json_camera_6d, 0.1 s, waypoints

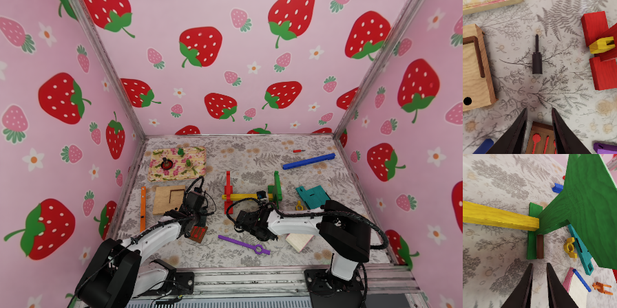R 177 245 871, 37 -14 92, 87 -28 -40, 22. L -141 263 886, 8 18 98, 99 11 -11, 37. Camera 893, 0 -63 -78
{"right": {"position": [0.177, 0.245, 0.871], "rotation": [-0.316, -0.949, -0.016, 0.872, -0.284, -0.398], "gripper": 0.022}, "left": {"position": [-0.141, 0.263, 0.886], "rotation": [0.123, -0.978, 0.171, 0.989, 0.106, -0.105], "gripper": 0.037}}

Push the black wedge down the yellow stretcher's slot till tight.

{"right": {"position": [0.177, 0.246, 0.872], "rotation": [-0.329, -0.944, -0.014, 0.869, -0.297, -0.396], "gripper": 0.021}, "left": {"position": [-0.141, 0.232, 0.882], "rotation": [0.091, -0.995, 0.051, 0.992, 0.086, -0.093], "gripper": 0.038}}
